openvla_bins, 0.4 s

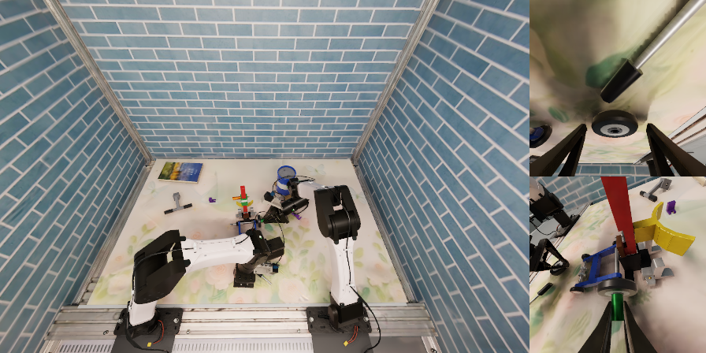R 5 184 847, -84 51 19, -13 -53 84, 15. L -85 349 725, -27 62 74, 1 77 -64, 77. Camera 801, 1 -64 -77

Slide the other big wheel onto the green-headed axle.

128 128 128 128 128 128 37 128 128 128 128 128 128 217
